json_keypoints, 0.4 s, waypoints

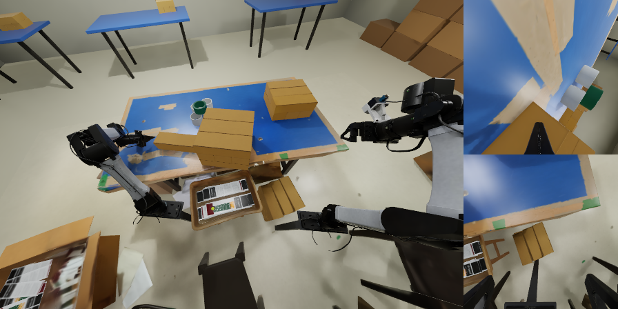R 274 -440 309, 47 1 -88, 1 -100 -1, 95. L 432 606 48, 65 -44 -61, 66 -6 75, 0. Camera -84 3 717, 52 7 -85, 8 -100 -3
{"right": {"points": [217.8, -442.0, 415.3, 273.3, -383.2, 309.8, 274.6, -497.8, 308.8]}, "left": {"points": [354.0, 659.0, 121.5, 439.1, 605.4, 55.2, 425.8, 606.6, 40.3]}}

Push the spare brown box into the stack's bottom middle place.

{"left": {"points": [355.1, 653.5, 115.8, 439.0, 599.2, 48.5, 425.5, 600.4, 33.8]}}
